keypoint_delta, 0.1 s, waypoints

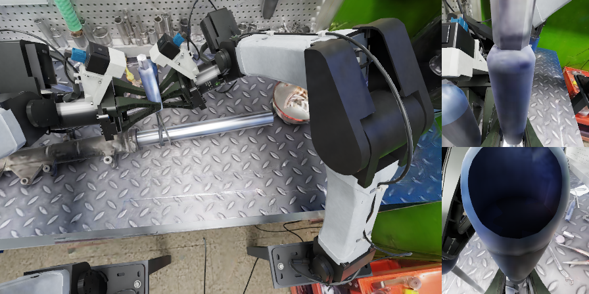R -111 433 281, -90 27 -33, -28 21 94, 22. L -105 375 238, 93 23 29, 32 -14 -94, 21. Camera 552, 4 93 38, 100 -5 0

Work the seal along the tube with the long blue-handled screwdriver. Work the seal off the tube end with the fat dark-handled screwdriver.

R484496499500514515511504473 L492500482491501531504496490
